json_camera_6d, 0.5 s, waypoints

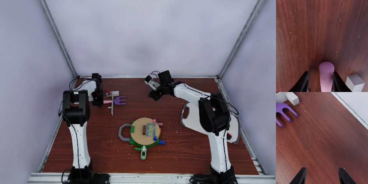R 93 5 992, -43 13 89, 64 -65 40, 51. L -261 74 1051, -5 49 87, -9 -87 48, 43. Camera 862, -2 -66 -75
{"right": {"position": [0.093, 0.005, 0.992], "rotation": [-0.636, -0.747, -0.196, 0.642, -0.653, 0.402], "gripper": 0.051}, "left": {"position": [-0.261, 0.074, 1.051], "rotation": [-0.995, 0.054, -0.087, -0.089, -0.872, 0.482], "gripper": 0.043}}

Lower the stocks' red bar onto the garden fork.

{"right": {"position": [0.163, 0.006, 0.985], "rotation": [-0.680, -0.725, -0.113, 0.657, -0.670, 0.346], "gripper": 0.052}, "left": {"position": [-0.264, 0.025, 0.992], "rotation": [-0.997, 0.075, -0.033, -0.082, -0.919, 0.386], "gripper": 0.043}}
